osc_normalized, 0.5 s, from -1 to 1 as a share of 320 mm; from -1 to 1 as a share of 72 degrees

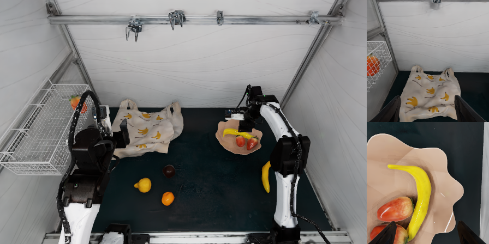R 517 -236 134, 31 17 -94, 95 -16 28, 79. L 293 297 408, 98 2 -18, 2 -100 0, 71. Camera -128 74 902, 65 -1 -76, -1 -100 1

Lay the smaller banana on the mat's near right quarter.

[0.000, 0.001, -0.001, 0.000, -0.003, 0.001, -0.69, 0.000, 0.000, 0.000, 0.000, 0.000, 0.000, -0.53]
